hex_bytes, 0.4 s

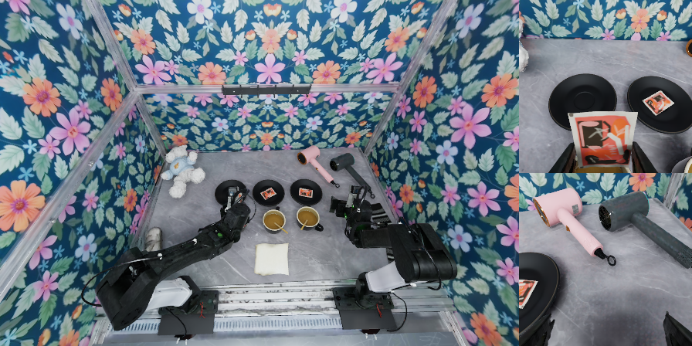R 379 796 503, 8 41 91, 99 3 -10, 96. L -87 724 440, 0 42 91, 100 -4 2, 45. Camera 876, 0 77 64, 100 0 0

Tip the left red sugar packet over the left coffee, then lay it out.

8008008008008008000008747DE9F076844F73795D
